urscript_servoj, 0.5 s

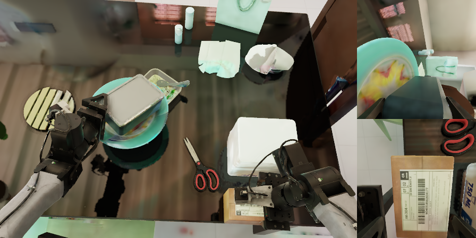R joints 17 62 50 -74 -13 -71, 143 -221 125, -2 24 -97, 100 -1 -2, 92. L joints -12 73 34 18 1 -82, 390 230 181, 91 -20 -37, 32 -23 92, 80. Camera 7 13 903, 44 0 -90, 3 -100 2
servoj([0.2963, 1.0780, 0.8659, -1.2931, -0.2250, -1.2478]) # right
rq_move(1) # right
servoj([-0.2093, 1.2694, 0.6008, 0.3060, 0.0151, -1.4286]) # left
rq_move(34) # left

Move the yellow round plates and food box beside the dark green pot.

servoj([0.2975, 1.0746, 0.8894, -1.3043, -0.2105, -1.2517]) # right
rq_move(0) # right
servoj([-0.2102, 1.2710, 0.5980, 0.3097, 0.0077, -1.4158]) # left
rq_move(142) # left
